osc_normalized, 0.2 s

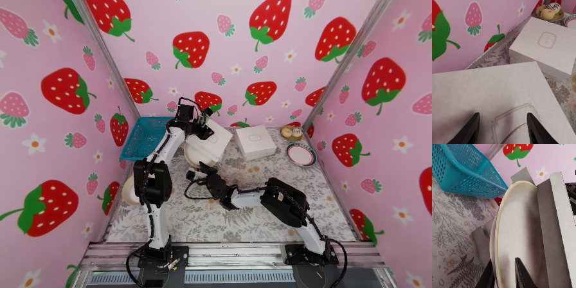R 365 167 123, 87 49 -10, 39 -54 75, 23. L 534 122 209, 52 -59 -61, -76 -65 -2, 54. Camera -51 89 798, 64 -1 -77, -1 -100 0

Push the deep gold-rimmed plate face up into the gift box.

[0.000, 0.000, 0.003, -0.007, -0.003, 0.002, 0.72, -0.001, -0.003, -0.002, 0.000, 0.000, 0.000, -0.15]
